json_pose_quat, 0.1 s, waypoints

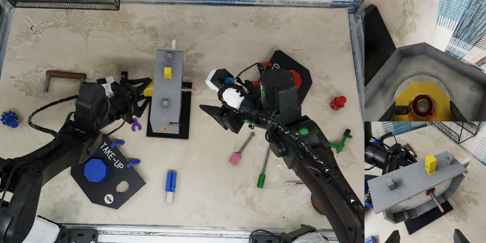R 329 -77 254, 44 73 -52, 86 -50 3, 57. L 394 87 135, 64 -69 -35, 50 3 86, 46. Camera 33 -11 1002, 30 0 -95, 3 -100 1
{"right": {"position": [0.329, -0.077, 0.254], "rotation": [0.234, -0.752, -0.439, -0.432], "gripper": 0.057}, "left": {"position": [0.394, 0.087, 0.135], "rotation": [0.560, 0.691, 0.446, 0.100], "gripper": 0.046}}

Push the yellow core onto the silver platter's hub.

{"right": {"rotation": [0.233, -0.752, -0.438, -0.434]}, "left": {"position": [0.388, 0.077, 0.134], "rotation": [0.560, 0.697, 0.438, 0.094], "gripper": 0.000}}
